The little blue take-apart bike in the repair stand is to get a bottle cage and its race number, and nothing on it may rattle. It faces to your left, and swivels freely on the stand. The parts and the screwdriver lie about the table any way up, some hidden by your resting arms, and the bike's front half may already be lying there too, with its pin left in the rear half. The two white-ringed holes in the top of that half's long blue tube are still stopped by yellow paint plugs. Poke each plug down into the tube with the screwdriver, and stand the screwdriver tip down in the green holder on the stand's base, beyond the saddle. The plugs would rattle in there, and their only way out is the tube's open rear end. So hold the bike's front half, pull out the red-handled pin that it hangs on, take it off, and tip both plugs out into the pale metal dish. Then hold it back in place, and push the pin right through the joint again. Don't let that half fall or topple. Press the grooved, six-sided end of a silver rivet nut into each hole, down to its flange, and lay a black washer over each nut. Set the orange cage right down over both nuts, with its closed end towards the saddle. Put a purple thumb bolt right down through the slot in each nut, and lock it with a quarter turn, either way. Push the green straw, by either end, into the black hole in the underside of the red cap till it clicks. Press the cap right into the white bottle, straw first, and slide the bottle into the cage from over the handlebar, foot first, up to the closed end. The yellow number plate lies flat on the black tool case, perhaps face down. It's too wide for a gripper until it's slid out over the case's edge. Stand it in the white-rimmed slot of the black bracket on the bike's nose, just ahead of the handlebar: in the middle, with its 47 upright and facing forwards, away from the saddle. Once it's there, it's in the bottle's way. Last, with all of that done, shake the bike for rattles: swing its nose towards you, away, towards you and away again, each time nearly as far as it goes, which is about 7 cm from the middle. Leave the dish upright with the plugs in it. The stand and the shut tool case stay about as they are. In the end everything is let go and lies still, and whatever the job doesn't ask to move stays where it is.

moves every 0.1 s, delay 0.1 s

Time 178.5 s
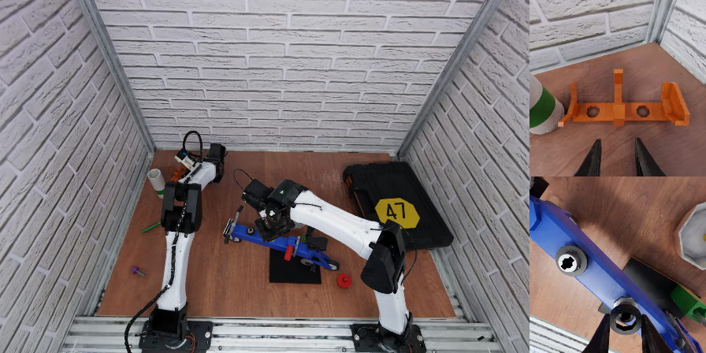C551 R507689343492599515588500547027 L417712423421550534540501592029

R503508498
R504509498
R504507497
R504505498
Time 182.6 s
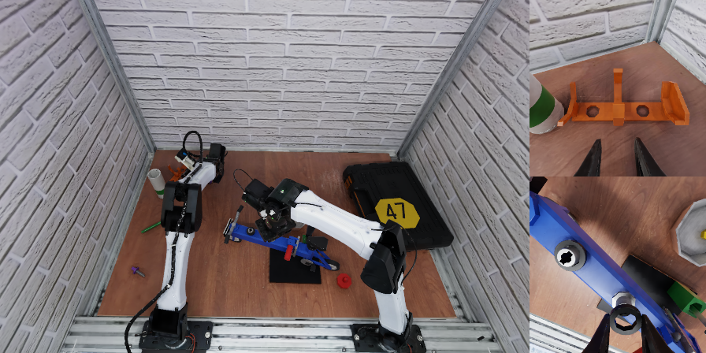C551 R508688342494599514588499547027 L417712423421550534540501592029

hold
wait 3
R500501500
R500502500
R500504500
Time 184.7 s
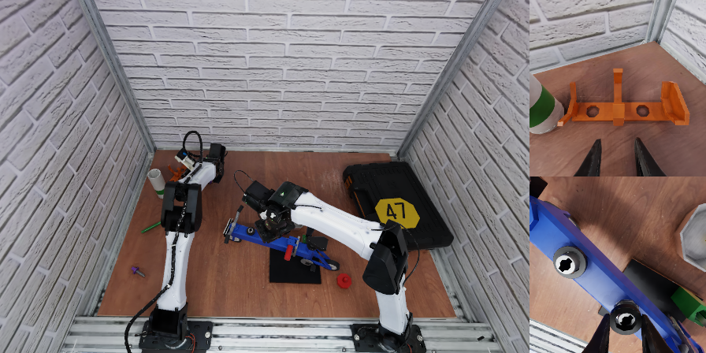C551 R507691343492598516589500546028 L417712423421550534540501592029

R503504498
R503504498
R503504498
R503504498
R502503499
R502503499
R501503499
R501503499
R501503499
R501503499
R501503499
R501503499
R501503499
R501503499
R501503499
R501499499
R502496499
R502493499
R502490499
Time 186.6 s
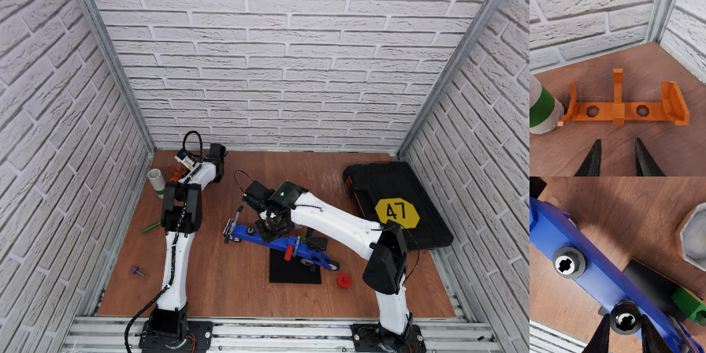C551 R507691343492599515589500546028 L417712423421550534540501592029

R502490499
R502490499
R501490500
R500490500
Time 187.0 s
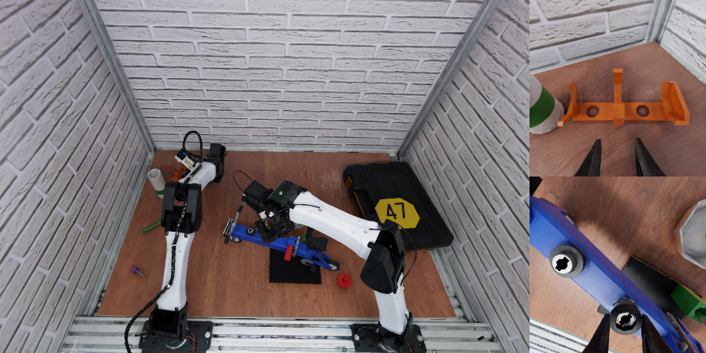C551 R508691342495599513589499546028 L417712423421550534540501592029

R498488502502500503490
R498488503503500503490
R498489503503500503490
R498490503502500503490
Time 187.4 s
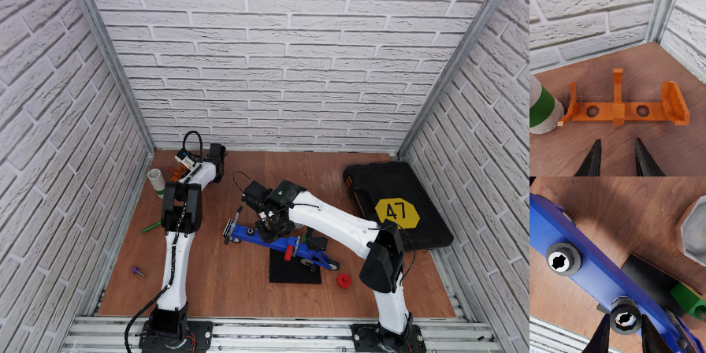C551 R508691342495599513589499546028 L417712423421550534540501592029

R498491503502500503490
R498491503503500503490
R497493502503500503490
R497494502502500503490
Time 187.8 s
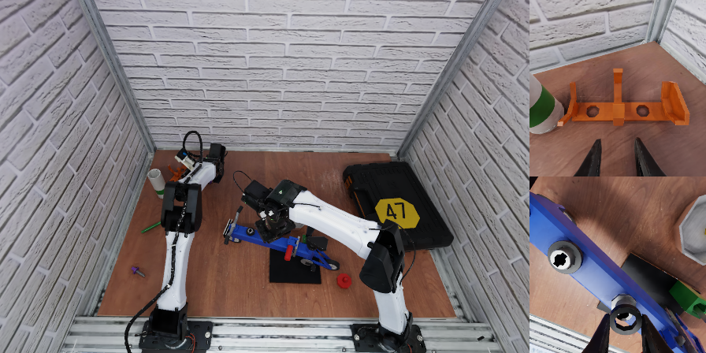C551 R508690342495599513589499546028 L417712423421550534540501592029

R498496502
R499499502
R498501502
R498501501
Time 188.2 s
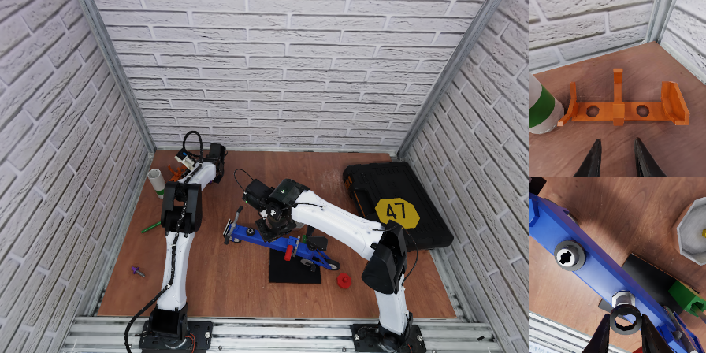C551 R508688342493599514589500546028 L417712423421550534540501592029

hold
hold
hold
hold
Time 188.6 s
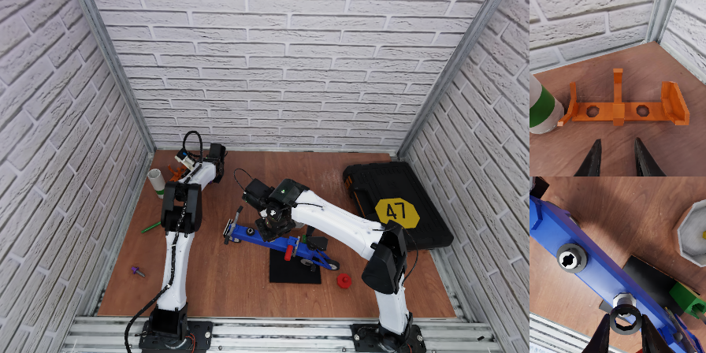C551 R507688342492599514589500546028 L417712423421550534540501592029

R502504499500499499490
R503506498501498499490
R503506498
R502503499
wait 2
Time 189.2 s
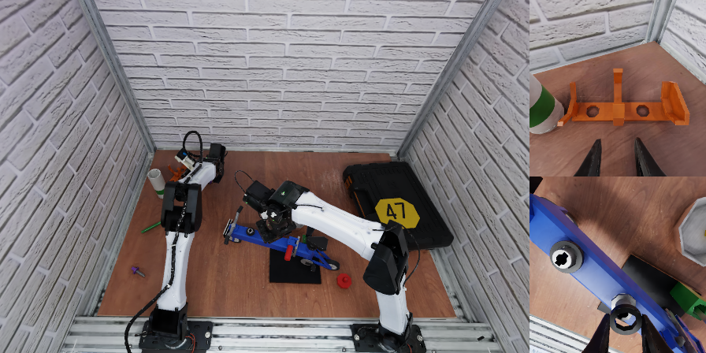C551 R508690342493599514589500546028 L417712423421550534540501592029

hold
hold
hold
hold
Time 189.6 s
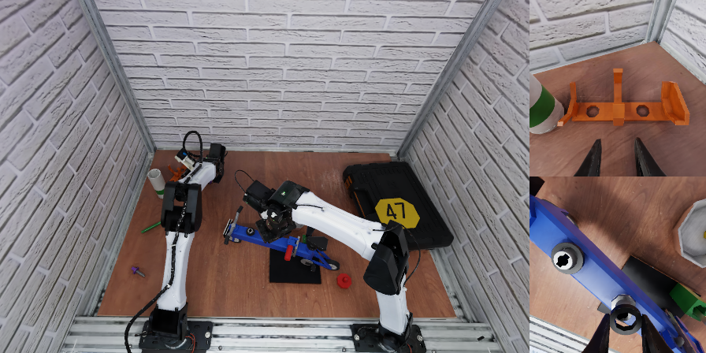C551 R508690342493599515589500546028 L417712423421550534540501592029

hold
hold
hold
hold
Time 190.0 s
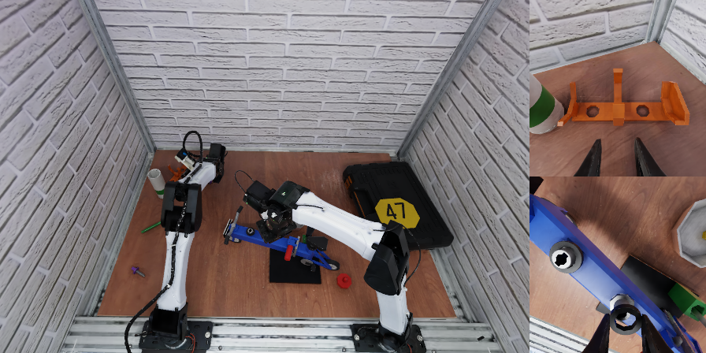C551 R508690342493599515588499547028 L417712423421550534540501592029

hold
hold
hold
hold
R501500499
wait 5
R499499500
hold
hold
R499501500
R499502501
R499504500
R499505501
R500507500
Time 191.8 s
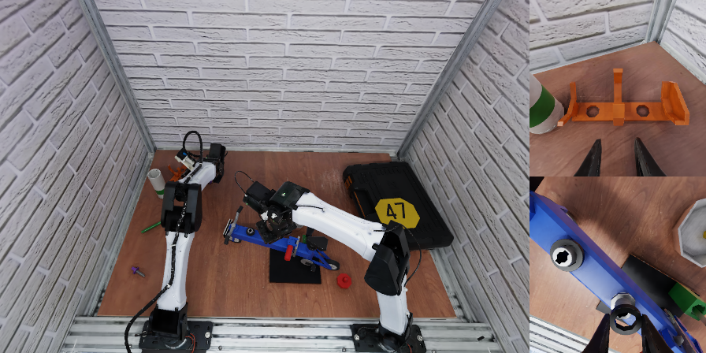C551 R508690342493599515588499547028 L417712423421550534540501592029

R499506501
R499505501
R499504501
R500504500
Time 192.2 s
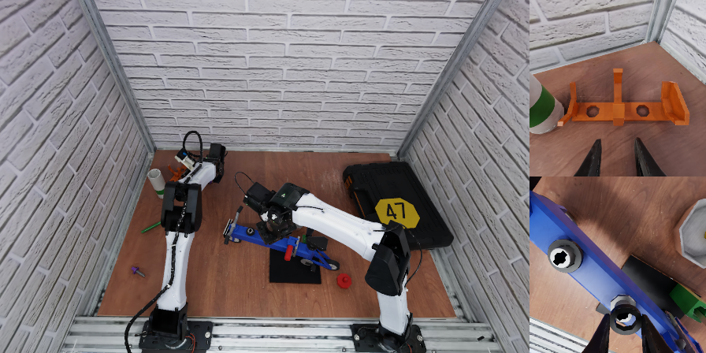C551 R508691342493599515588499547028 L417712423421550534540501592029

R500504500
R500504500
R500504500
R500504500
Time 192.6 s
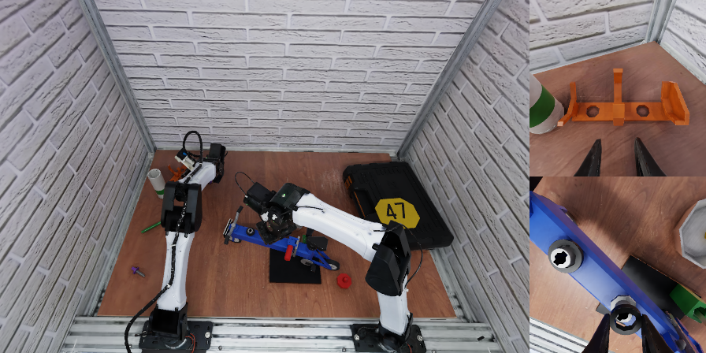C551 R508691342492598516588499547028 L417712423421550534540501592029

R500504500
R500504500
R500504500
R500504500
R500504500
R500504500
R500500499
R500497499
R500494499
R500491499
R500491499
R499491500
R499493500
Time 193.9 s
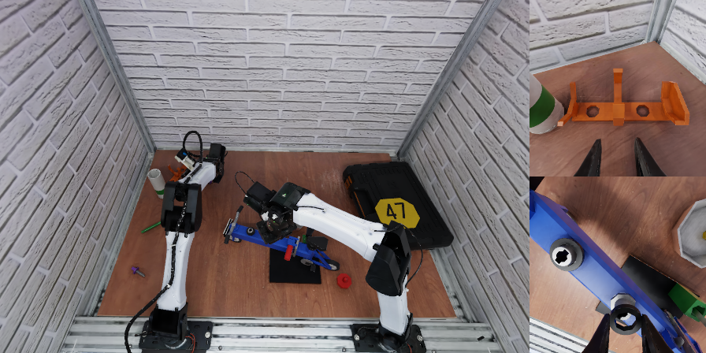C551 R508690342493598516588499547028 L417712423421550534540501592029

R498493500
R498494500
R498494501
R498495500
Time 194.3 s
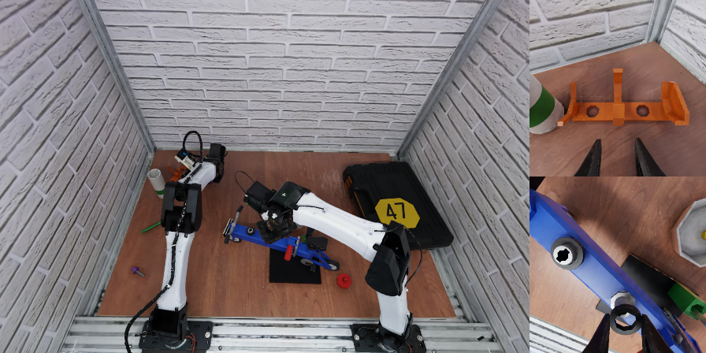C551 R508689342493599516588499547028 L417712423421550534540501592029

R499498500
hold
hold
hold
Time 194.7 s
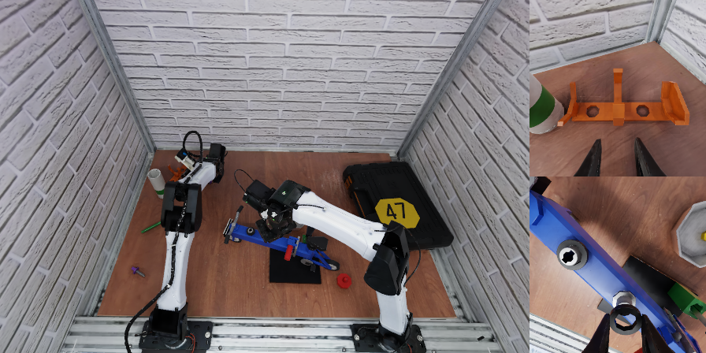C551 R508688342493599515588499547028 L417712423421550534540501592029

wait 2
R500502501499501500490
R499504502
R500504502
R500502502
R501500502
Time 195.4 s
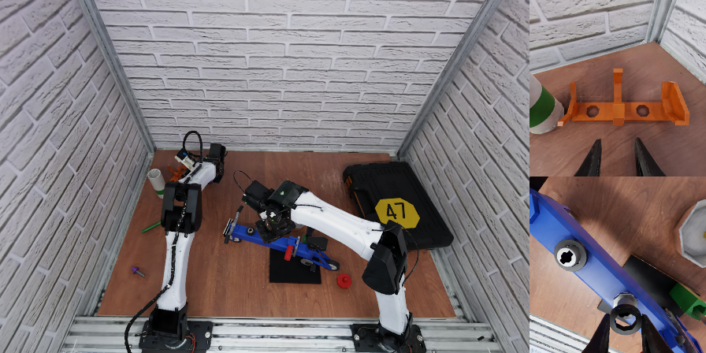C551 R507690342493599514588499548028 L417712423421550534540501592029

R501500502
R501500502
R501500502
hold
hold
R501500502
R501500503
R501500503
R501500503
R501500503
R501499503
R501499502
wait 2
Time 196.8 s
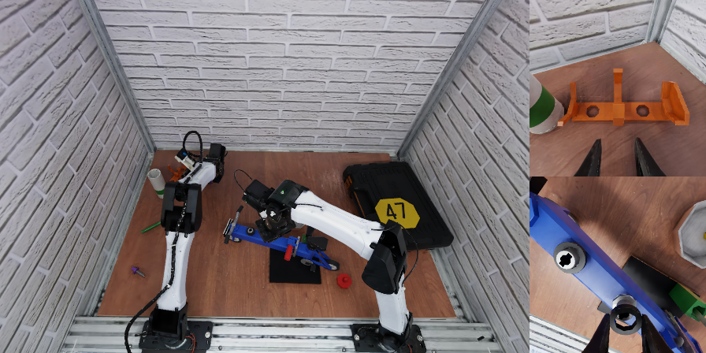C551 R507689342493599514588500547028 L417712423421550534540501592029

hold
hold
R501500499
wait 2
R501502499
R501503499
R501505499
R501506499
R501507499
R501507499
R501506500
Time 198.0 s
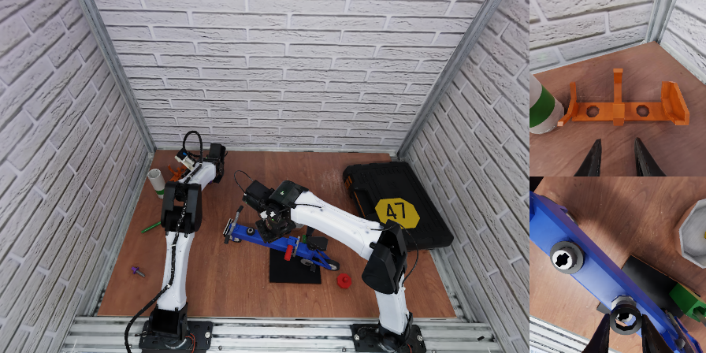C551 R508691342494599514588499547028 L417712423421550534540501592029

R500504500
R501503500
R501502500
R501502499
R501502499
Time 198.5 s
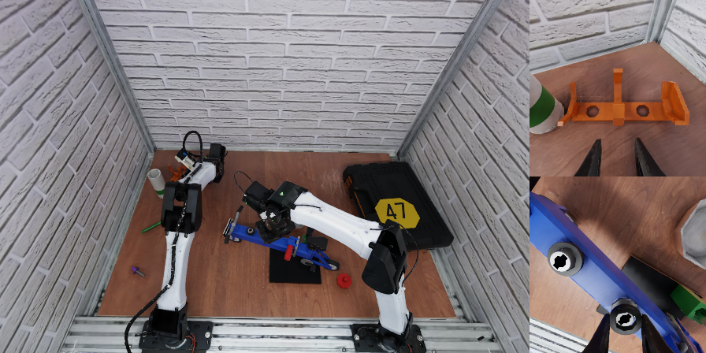C551 R508691342493599514588499547028 L417712423421550534540501592029

hold
hold
R501498500
R501497500
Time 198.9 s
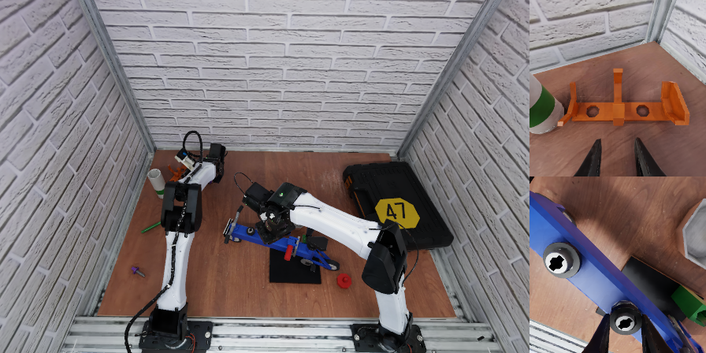C551 R508692342493599514588499547028 L417712423421550534540501592029

R501497499
R501497499
R501497500
R500499500502500501490
R499501501503500501490
R498501501503500501514
R498500502502500501512
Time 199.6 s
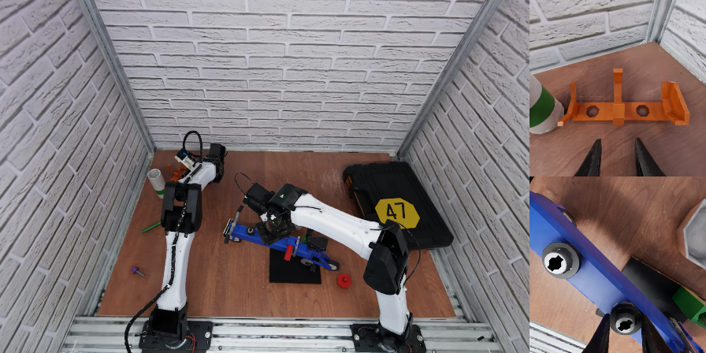C551 R508693342492599514588500547028 L417712423421550534540501592029

R499499501502500500511
R498498501
R498498502
R497497502
R499483498
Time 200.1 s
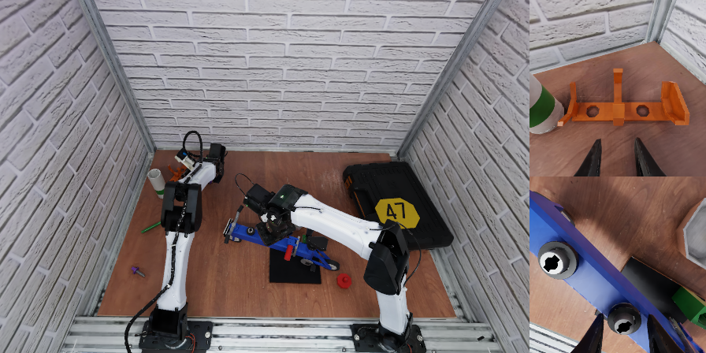C551 R508693342493599515588499547039 L417712423421550534540501592029

R501468494
R501469496
R500477495
R502491494
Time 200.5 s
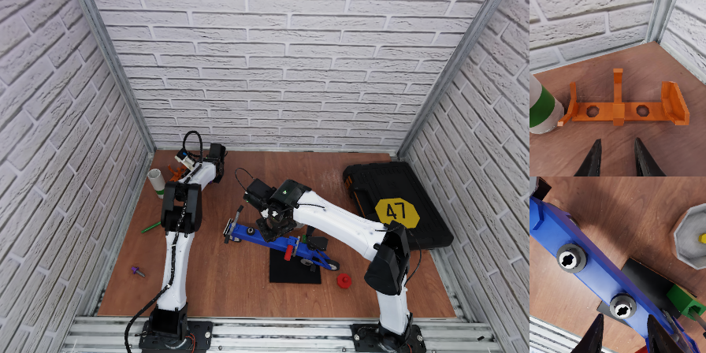C551 R508686343491598518588500547039 L417712423421550534540501592029

R501498494
R500499496
R498498497
R498498498
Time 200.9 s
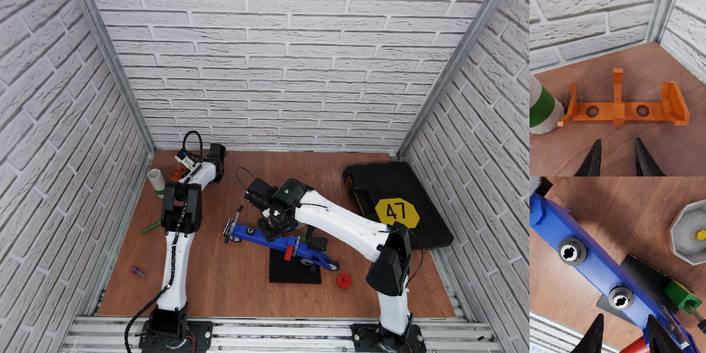C551 R509686342493598516588499547039 L417712423421550534540501592029

R498499499
hold
R500503500
R499503501
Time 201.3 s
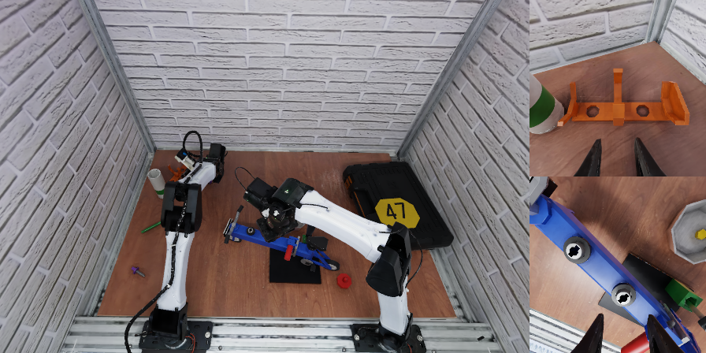C551 R508685341492598517588499547039 L417712423421550534540501592029

R499502501
R499502501
R500503501
R500504500
R500504500
R500504500 L494504503
R500503500 L489508505499501500500
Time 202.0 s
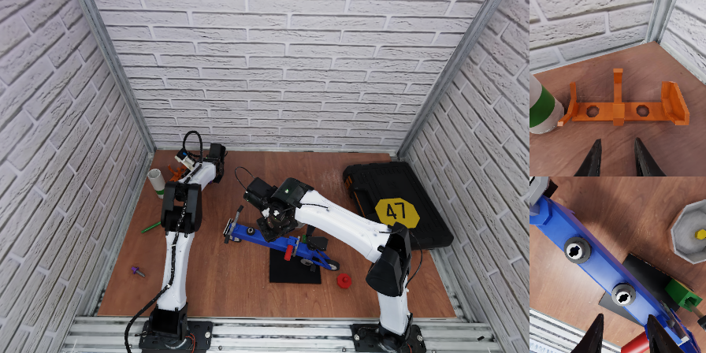C551 R508685341492598517589499547039 L417712423421550534540501592029

R500502500 L488510507
L486513507
L487516506
L490518506
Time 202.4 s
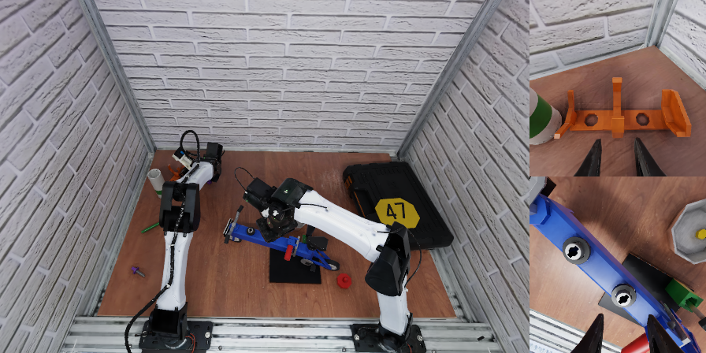C551 R508685341492598516588499547039 L414711424421550535540500591029

L493520505498502500500
L494521505498502500500
L493521504
L491522504
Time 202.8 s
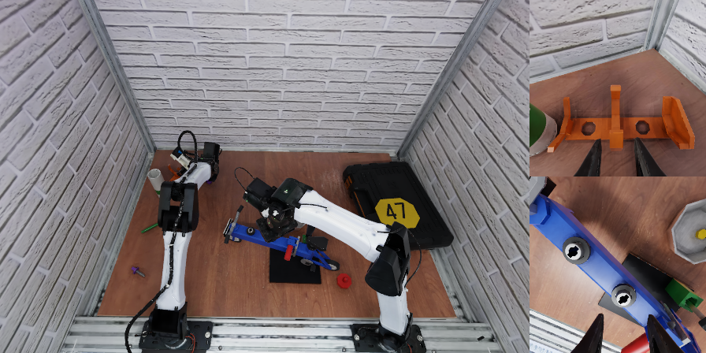C551 R508685341492598516588499547039 L412711426421549536541499591029

L492523502497501499500
L494522501497501499500
L497520501497501499500
L499519500497501499500
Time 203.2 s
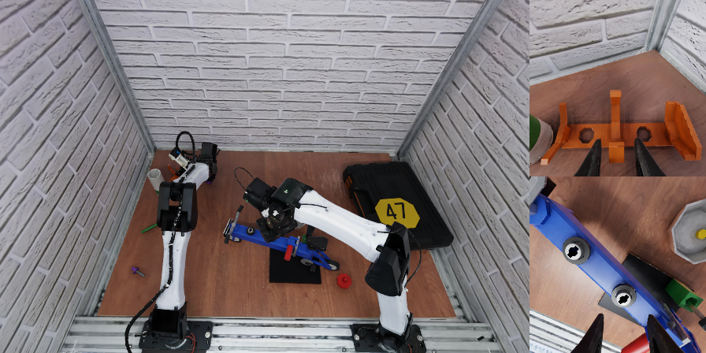C551 R508685341492598516588499547039 L410712426421549537541499591029

L499519500497501499500
L499519500497501499500
L499517499497500499500
L498511499
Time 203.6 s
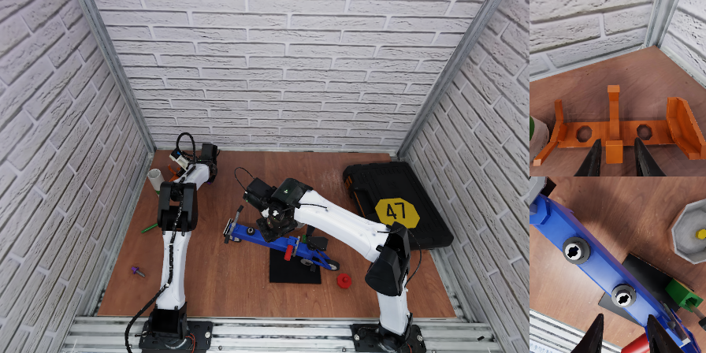C551 R508685341492598516588499547039 L411716426421550536542501591029

L498503500
L499497501
L500495501
L501495501
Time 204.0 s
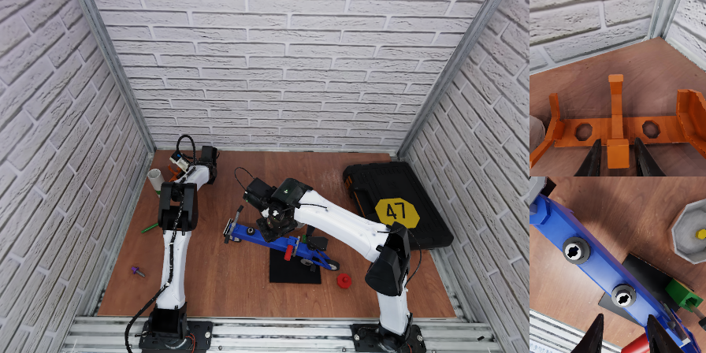C551 R508685341492598516588499547039 L410718426421551535542502591029

L501495501
L500496502
L501497501
L500497501
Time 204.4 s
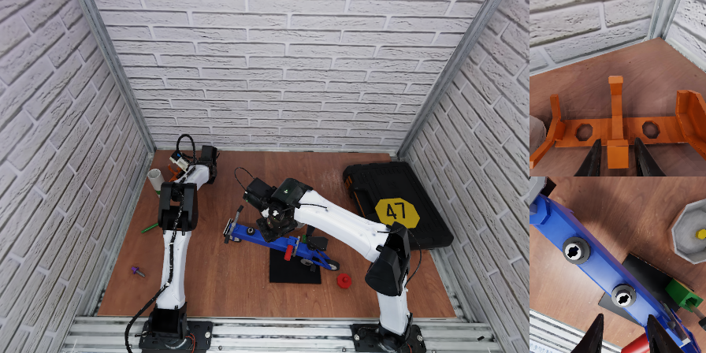C551 R508685341492598516588499547039 L410718426421551535542502591029

hold
hold
hold
L500499500501500500471
L500499500501500501471
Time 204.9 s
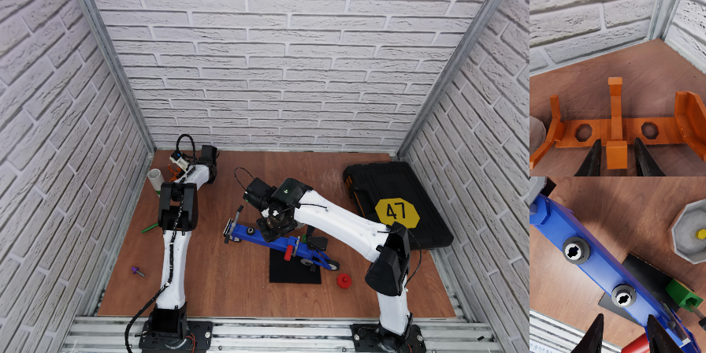C551 R508685341492598516588499547039 L410718426421551535542502591010

L500499500500500501490
L500499500500500500491
L500499500500500500491
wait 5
R506496508500502501500 L504491501
R512492516500504501500 L508484502
R515484532503507503500 L517470502500503500491
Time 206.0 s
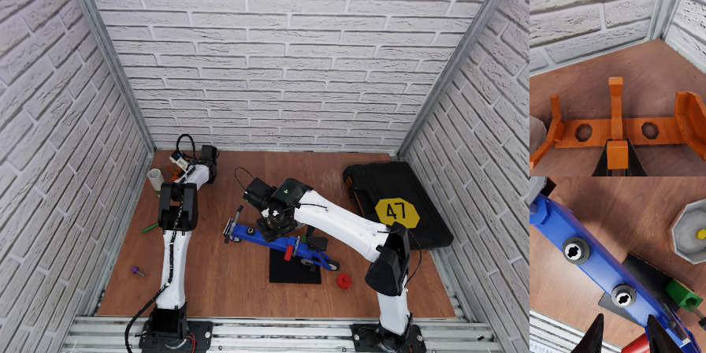C551 R509685342493598516589499546039 L410717426421551535542502591010

R518477546505510506500 L524460502500505500491
R520473554507511507500 L540451497498511498491
R522474554507511506500 L551437496498516496491
R531485547504511502500 L557428493498520495491
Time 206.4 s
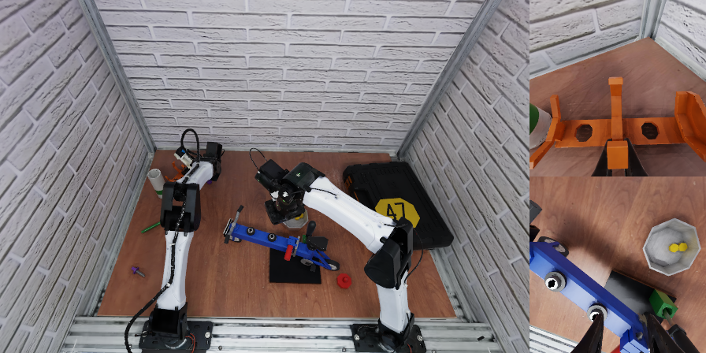C551 R514680356490597522593502536039 L418711426424553538547505588010

R540495540500511499500 L557430489497523495491
R532499524498507497500 L552440481494524496491
R518498512499503498500 L547448475491524496491
R505495503 L544451469491524497491
